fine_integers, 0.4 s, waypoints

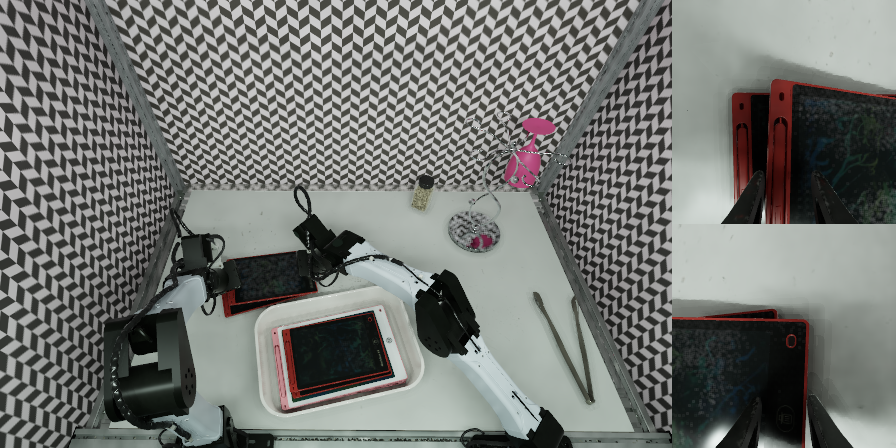R 429 154 34, 40 35 -85, 28 -93 -25, 33. L 375 345 57, 54 -7 -84, 27 -93 26, 31. Camera -120 75 882, 63 0 -77, 1 -100 0
42934,15352,3354,-27315,-3077,-6483,3258,37520,34539,5697,28066,5065,8117,3137

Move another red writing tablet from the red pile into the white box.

43231,11409,12893,-25813,-3125,-5047,3225,39763,25761,12593,26946,4040,6800,3024
